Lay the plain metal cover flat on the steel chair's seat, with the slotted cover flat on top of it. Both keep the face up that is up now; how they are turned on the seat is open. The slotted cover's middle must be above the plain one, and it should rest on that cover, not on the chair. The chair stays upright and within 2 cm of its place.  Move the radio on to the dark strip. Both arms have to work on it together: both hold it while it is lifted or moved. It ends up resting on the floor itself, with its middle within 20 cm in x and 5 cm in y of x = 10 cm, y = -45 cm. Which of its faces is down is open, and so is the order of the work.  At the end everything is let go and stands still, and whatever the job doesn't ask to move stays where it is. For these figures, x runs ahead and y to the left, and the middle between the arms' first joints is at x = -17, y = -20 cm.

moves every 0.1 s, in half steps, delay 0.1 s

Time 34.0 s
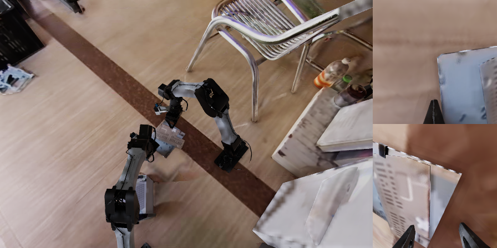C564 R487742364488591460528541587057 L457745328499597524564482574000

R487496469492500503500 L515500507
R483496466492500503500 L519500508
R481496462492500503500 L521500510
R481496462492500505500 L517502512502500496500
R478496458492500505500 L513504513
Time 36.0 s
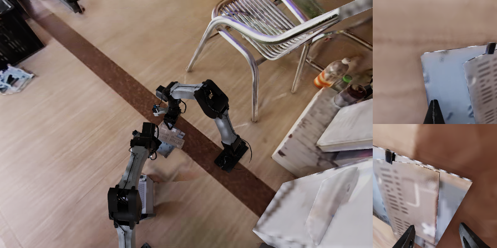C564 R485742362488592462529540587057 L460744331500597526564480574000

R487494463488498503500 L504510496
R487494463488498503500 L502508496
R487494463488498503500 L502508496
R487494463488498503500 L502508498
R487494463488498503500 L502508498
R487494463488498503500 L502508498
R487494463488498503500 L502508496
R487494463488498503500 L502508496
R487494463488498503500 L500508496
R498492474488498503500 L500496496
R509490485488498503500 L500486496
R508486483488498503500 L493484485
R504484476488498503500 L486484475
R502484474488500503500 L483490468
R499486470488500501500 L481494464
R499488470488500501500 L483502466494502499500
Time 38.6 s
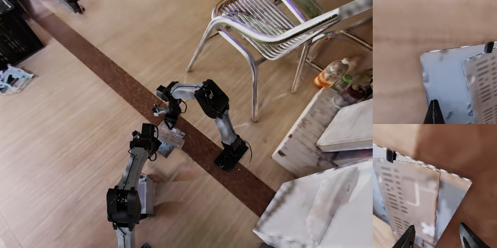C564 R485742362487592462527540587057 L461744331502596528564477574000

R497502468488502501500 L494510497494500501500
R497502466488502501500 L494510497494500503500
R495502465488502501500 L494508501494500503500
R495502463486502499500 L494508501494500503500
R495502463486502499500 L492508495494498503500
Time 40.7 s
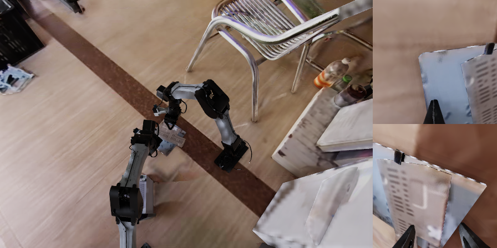C564 R485742362487592462528540587057 L462744334503597525564479574000

R494500471486500501500 L482454474
R494500473486500501500 L475454468
R494500475486500501500 L471460463
R494500477486500499500 L471466467
R494500479486500499500 L475474484504500504500
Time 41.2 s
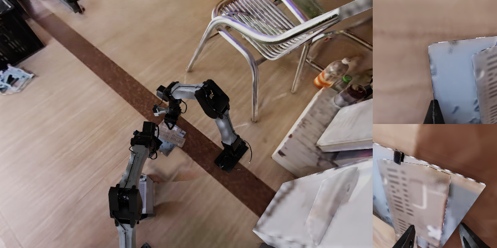C564 R485742362487592462528540587057 L462744330503597522564481574000

R494500479488500501500 L476476496508498505500
R494500481488500501500 L476480500506498505500
R494500481488500501500 L476486500506498505500
R492500481488500501500 L476488500504498504500
R492500481488498503500 L476494500504498504500
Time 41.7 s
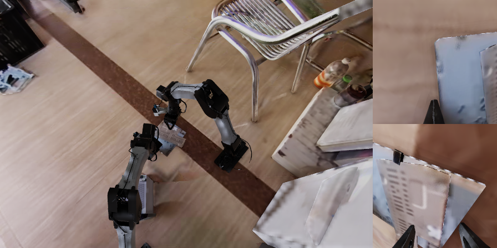C564 R485742362488591461528541587057 L462745329503597523564480574000

R491500483488500503500 L478500500504498504500
R491500483490500503500 L476500500504498504500
R491500485490500503500 L478504500
R491500485490500501500 L478510502
R491500485490500501500 L478510502
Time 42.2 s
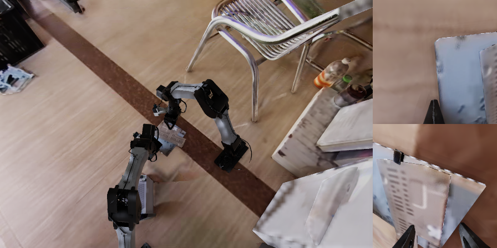C564 R485742362488591461528541587057 L462745329504597524564479574000

R491500485490500503500 L478510500
R491500485490500503500 L476510498
R491500485492500503500 L476510498
R491500487492500503500 L476510498
R495502490 L476510498
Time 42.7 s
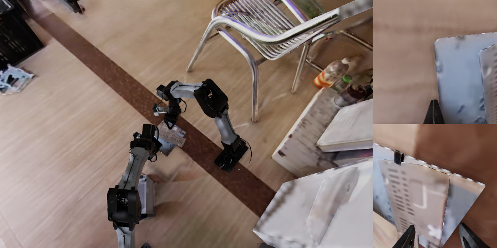C564 R485742362487590459529543586057 L462745329504597524564479574000

R495502490 L476510498
R495502490 L476510498
R495502490 L476510498
R495502490 L476510498
R495502490 L476510498
R495502490 L476510498
R495502490 L476510498
R495502490 L476510498
R495502490 L476510498
R495502490 L480508500
R495502490 L484504503
R495502490 L487502509
R495502490 L489500515
R495502490 L490498519
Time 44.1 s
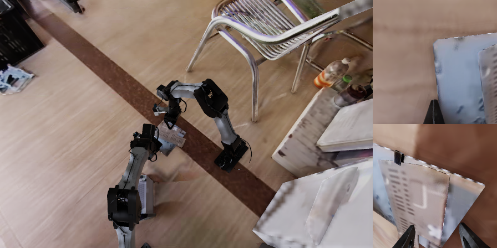C564 R485742362487590459529543585057 L462745330504597525564479574000

R495502490 L488498517
R495502490 L487498515
R495502490 L490498517504498504500
R495502490 L492498521506498505500
R495502490 L494496526506498505500
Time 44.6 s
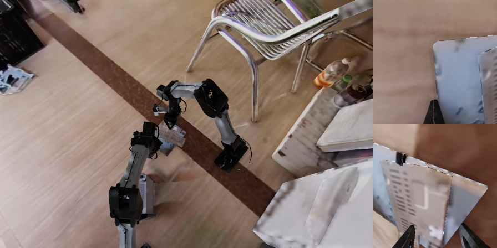C564 R485742362487590459529543585057 L462745330503598521564482575000

R495502490 L495496530508500505500
R495502490 L495496530510500505500
R495502490 L495496530512500505500
R495502490 L495496530512500505500
R495502490 L495496530512500505500
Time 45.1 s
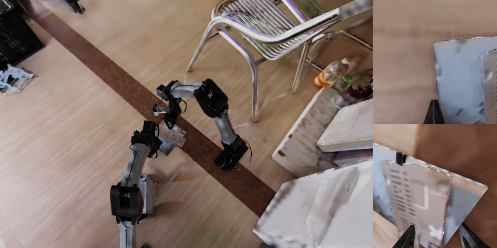C564 R485742362487590459529543585057 L462745330503598519563484576000

R495502490 L495496530514500505500
R495502490 L495496530514500505500
R495502490 L495496530514500505500
R495502490 L495496530514500505500
R495502490 L495496530514500505500
R495502490 L495496530514500505500
R495502490 L495496530514500505500
R495502490 L495496530514500505500
R495502490 L495496530514500505500
R493500487 L495496530514500505500
R491496483 L498494528514500503500
R489492483 L500494528514500503500
R489486483 L500492528514500503500
R489482483494498501500 L500492528514500505500
R489476483492498503500 L500494528514500505500
R491472483492498505500 L500492528514500503500
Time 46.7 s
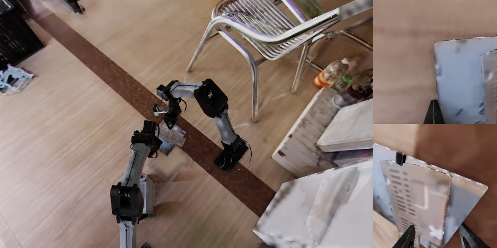C564 R485742362488590458529544585058 L462745330502598518563484576000

R491466483491498509500 L500492528514502503500
R491464483489498511500 L500494528514502503500
R491460483487500511500 L500492528514502503500
R489460483487500509500 L500494528514500503500
R489462483489500509500 L500494528514500503500
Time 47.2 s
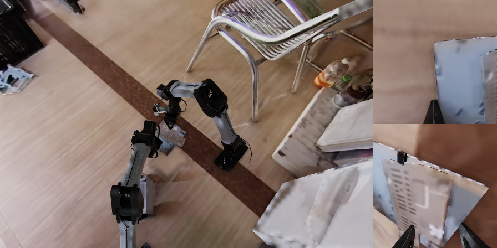C564 R485742362487589457528545585058 L462745330502598518563484576000

R489464483491500507500 L500494526514500503500
R491466483491500507500 L500492526514500503500
R491466483491500507500 L500494526514502503500
R491466483491500507500 L500492526514502503500
R491468483491500507500 L500494526514500503500
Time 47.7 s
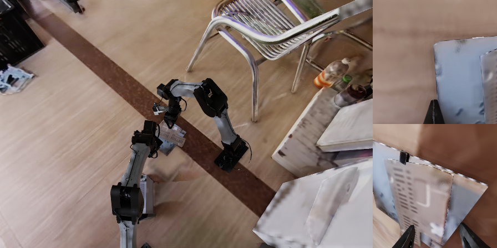C564 R485741362487588455528547584058 L462745330502598519564484576000

R493474487495500506500 L498494524512500503500
R496484496 L497494516508500503500
R498488502 L493494509
R500490504506500503500 L493494505
R499494506506500501500 L492494503
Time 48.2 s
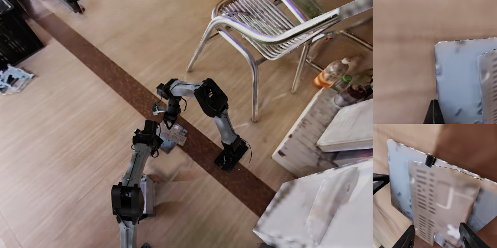C564 R484738359484586451527552581058 L463745333502597523564481574000

R501500506 L492494503
R502506504 L492494501
R502506504 L492494501
R502506504 L492494501
R502506504 L492496501
R502506504 L492496501
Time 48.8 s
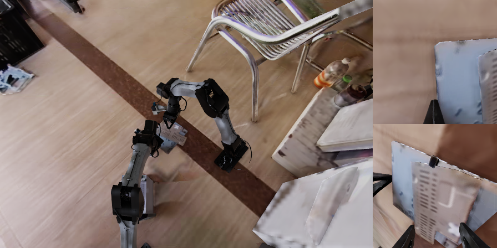C564 R484736359484586452526550582058 L463745334502597524564480574000

R500504502 L492496501
R500504502 L494496501
L494496499
L496494502
L496494502
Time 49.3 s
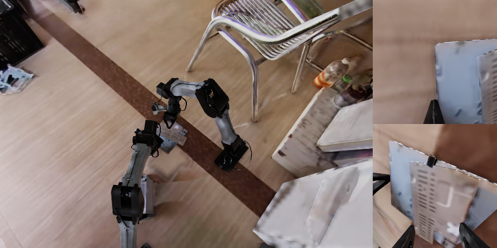C564 R484737360484587453527549583058 L463745334502597524564480574000

L498496502
L498494502
L498494502
L498494502
L498494502
L498494502
R512496501506502497500 L498494502
R522492502513506491500 L498494502
R527492510519508490500 L498496502
R526488518525508490500 L498496502
R520490528529508492500 L498494502
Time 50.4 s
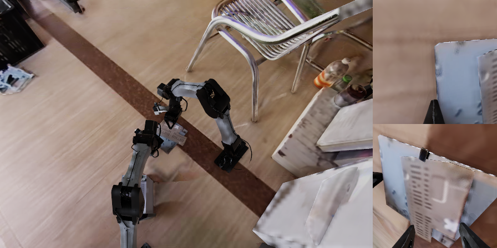C564 R487737361487590459531543585058 L463745334502597524564480574000

R519496530529506490500 L498496502
R516502523527506490500 L498494502
R512504519525506492500 L500496502
R509506511518506496500 L500494502
R505504508514504499500 L500496502
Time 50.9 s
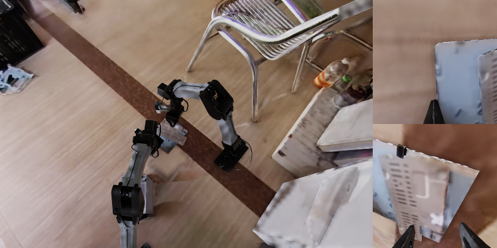C564 R490738364491595471536530588058 L463745334502597524564481574000

R501506508510502501500 L498496502
R499508506508502503500 L500496502
R498508504506500503500 L500496502
R500510500 L500496502
R498510500 L500496502
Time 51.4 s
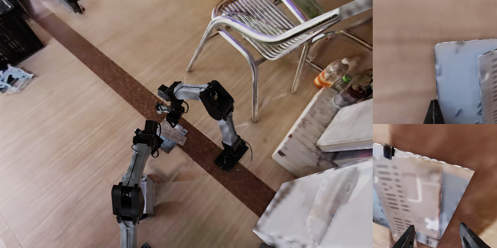C564 R490741365491596475537527589058 L463745334501597524564481574000

R500514498 L500496502
R500514498 L500496502
R500516496 L500496502
R500518496 L502496500
R500518496 L504496498
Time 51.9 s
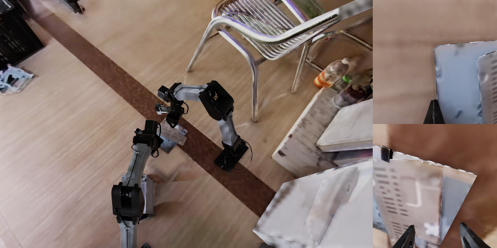C564 R489742365490597476537526589058 L463745334500597525564481574000

R502516496 L502496498
R502514498 L504496498
R504512496 L504496498
R504512496 L502496498
R506512497 L502496498
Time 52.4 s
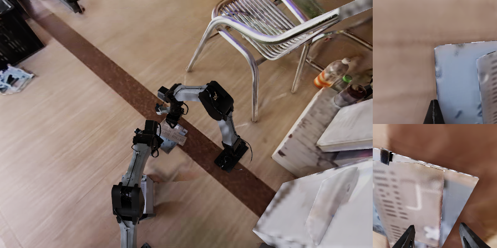C564 R489743365489597476537526589058 L463745334500597525564481574000

R506512497 L502496498
R506510497 L502496498
R504506498 L502496498
R502506498 L502496498
R504506498
R504506498
R502506498
R502506498
R502506498
R504506498
R504506498
R504506498
R500502496498502498500 L500500500
R499496494498504498500 L500502500
R495496490 L500504500
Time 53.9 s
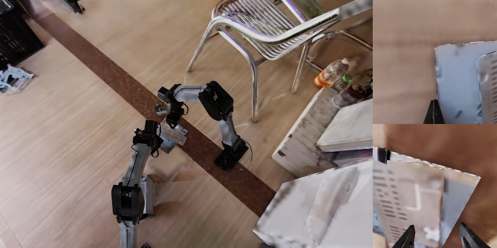C564 R489743365490597477537525589058 L463745334501597525564481574000

R493494485 L500504500
R492494481 L500504500
R490494481 L502504502
R491494483 L502504504
R491494485 L503504508
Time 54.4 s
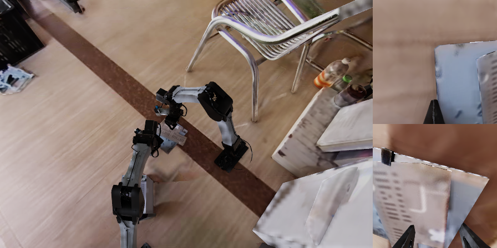C564 R488744363491597478538524589058 L463745334501597525564481574000

R491494483 L503502512
R489494483 L505502516
R490494481 L504506520
R490494481494500503500 L504508522
R491494483494500503500 L503512516
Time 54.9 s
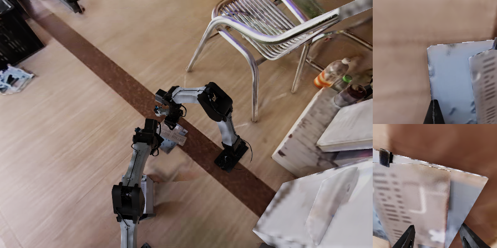C564 R488744362492597479539522589058 L464744335503597525564479574000

R491494485494500503500 L501512514
R491494485494500503500 L499514510
R491494485494500503500 L499514510
R491494485494498503500 L499514508
R491494485494498503500 L499512508
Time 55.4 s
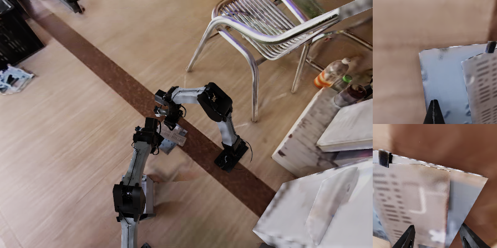C564 R487744362492597479540522589058 L464744337503597525564479574000

R493494487494498503500 L497512508
R495496490496500504500 L497512508
R495496492 L497514506
R496496496 L496522502
L496526500
